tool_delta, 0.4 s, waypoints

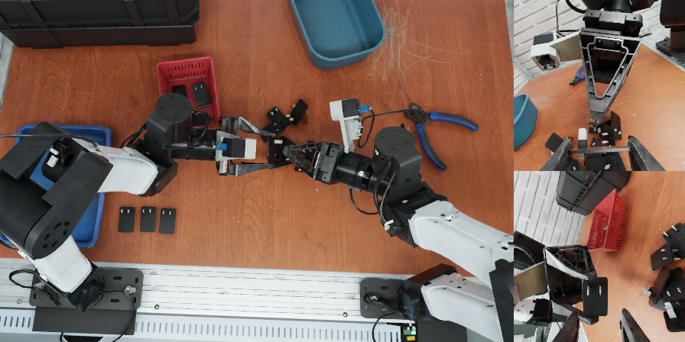R 80 737 237, -86 31 39, 43 86 26, 38. L 32 745 242, 98 18 0, -6 34 -94, 49. Camera 855, 2 96 26, 100 -2 0

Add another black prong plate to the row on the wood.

R507494507501502499499 L500500500500500500493
